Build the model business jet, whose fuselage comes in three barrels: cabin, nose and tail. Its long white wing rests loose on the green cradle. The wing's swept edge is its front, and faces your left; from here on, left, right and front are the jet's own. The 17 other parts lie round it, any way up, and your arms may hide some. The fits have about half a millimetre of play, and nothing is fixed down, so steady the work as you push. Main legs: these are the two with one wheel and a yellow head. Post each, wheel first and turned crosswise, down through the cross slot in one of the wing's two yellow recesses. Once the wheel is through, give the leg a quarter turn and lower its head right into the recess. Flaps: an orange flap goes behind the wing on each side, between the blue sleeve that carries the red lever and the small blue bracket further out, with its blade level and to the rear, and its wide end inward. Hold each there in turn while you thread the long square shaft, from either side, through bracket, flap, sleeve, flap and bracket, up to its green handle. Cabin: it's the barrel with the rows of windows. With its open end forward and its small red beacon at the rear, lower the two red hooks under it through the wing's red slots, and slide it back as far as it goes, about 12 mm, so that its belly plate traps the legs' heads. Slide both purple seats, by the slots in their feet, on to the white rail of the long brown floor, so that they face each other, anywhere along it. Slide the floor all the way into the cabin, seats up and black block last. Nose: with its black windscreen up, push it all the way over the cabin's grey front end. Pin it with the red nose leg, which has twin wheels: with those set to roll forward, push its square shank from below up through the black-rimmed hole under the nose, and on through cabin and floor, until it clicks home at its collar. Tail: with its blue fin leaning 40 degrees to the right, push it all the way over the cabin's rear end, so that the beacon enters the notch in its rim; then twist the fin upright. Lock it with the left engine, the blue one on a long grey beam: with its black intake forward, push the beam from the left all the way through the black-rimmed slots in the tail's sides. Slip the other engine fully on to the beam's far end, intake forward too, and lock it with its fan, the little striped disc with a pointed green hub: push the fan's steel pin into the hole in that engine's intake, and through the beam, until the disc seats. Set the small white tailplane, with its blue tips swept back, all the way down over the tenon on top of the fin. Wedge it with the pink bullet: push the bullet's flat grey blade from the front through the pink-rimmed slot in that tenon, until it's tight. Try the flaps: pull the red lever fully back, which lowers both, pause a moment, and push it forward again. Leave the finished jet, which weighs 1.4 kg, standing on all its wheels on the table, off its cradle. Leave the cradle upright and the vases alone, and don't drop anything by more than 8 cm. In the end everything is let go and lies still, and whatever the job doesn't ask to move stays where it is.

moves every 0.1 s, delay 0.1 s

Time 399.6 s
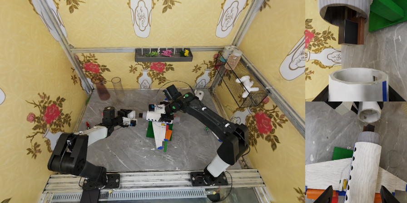C550 R512661352452585520498476597070 L466684369558548566493583445068

L516480503508504499490
L514479504508503499490
L511479505508502499490
L507479506508502498490
L506479506508501498490
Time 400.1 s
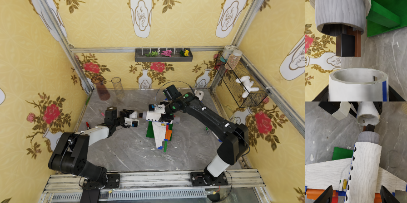C550 R512661352452585520498476597070 L468684369559548565491583446068

L506479506508502498490
L506478506508502498490
L506479505508502498490
L505482504507501498490
L504486502505501498490
L502489500504501499490
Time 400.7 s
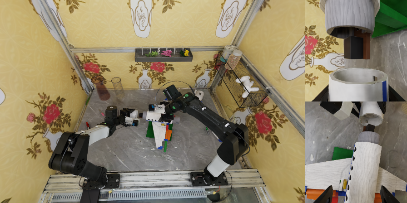C550 R512661352452585520498476597070 L470681370560545566491586449068

L501492500
L500495500
L500499499
hold
hold
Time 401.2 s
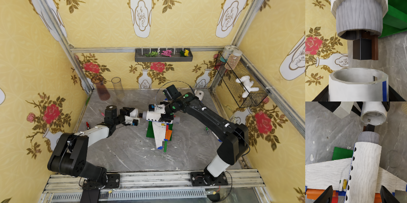C550 R512661352452585520498476597070 L470679370560543567492587452068

hold
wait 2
L506501498
L512502497
L516501497
L515501498
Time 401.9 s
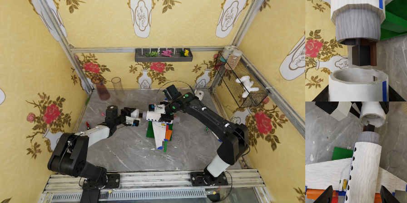C550 R512661352452585520498476597070 L474679369563543565490588453068

L509502501499496499490
L503502503499495499490
L502503504499495500490
L503504503498495500490
L505505502498496500490
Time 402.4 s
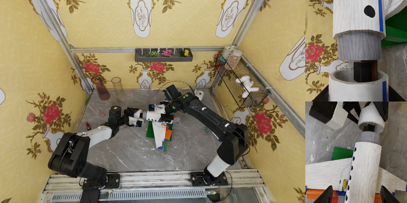C550 R512661352452585520498476597070 L478678368563542565490588453068

L506504502498496500490
L504504503498495500490
L501504504499495500490
L498504505499495500490
L497504505499495500490
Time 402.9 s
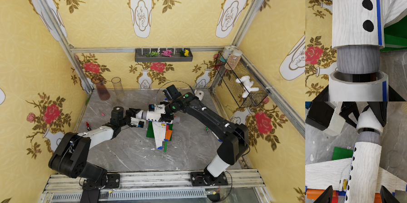C550 R512661352452585520498476597070 L480678367563542565490588453068

L497505505498496500490
L497505504498496500490
L498505503498497500490
L499505503
L499505502
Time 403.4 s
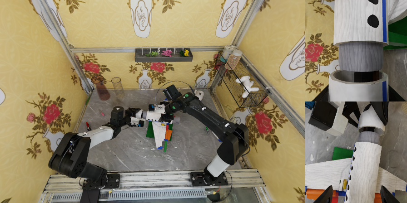C550 R512661352452585520498476597070 L479678368561542567492587452068

L500504501
hold
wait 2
L502499500501501501490
L503499499
L505499499
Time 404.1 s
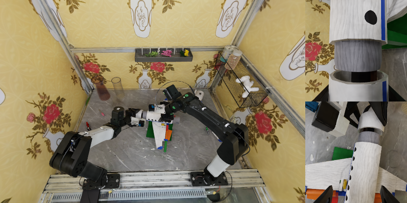C550 R512661352452585520498476597070 L480679368561543567492587451068

L505499499
L504499500
L503499501
L503500501
L504500500
